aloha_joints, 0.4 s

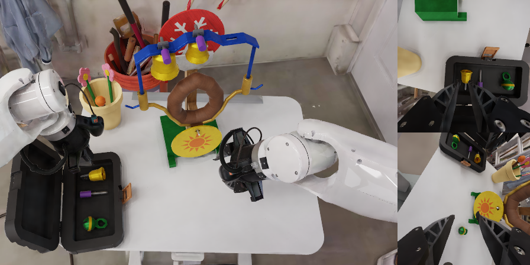R joints -3 -24 -10 -123 13 25 41, 397 -90 142, 32 43 -84, 83 29 47, 44. L joints 23 -36 -17 -91 -5 46 -75, 442 220 95, 3 -18 -98, -98 -22 1, 22. Camera 7 -15 868, 56 -3 -83, -1 -100 3
[0.401, -0.620, -0.292, -1.584, -0.082, 0.795, -1.316, 0.25, -0.055, -0.414, -0.167, -2.139, 0.232, 0.431, 0.716, 0.51]

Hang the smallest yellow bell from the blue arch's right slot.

[0.276, -0.669, -0.111, -1.505, -0.092, 0.760, -1.341, 0.27, -0.055, -0.414, -0.167, -2.139, 0.232, 0.431, 0.716, 0.49]
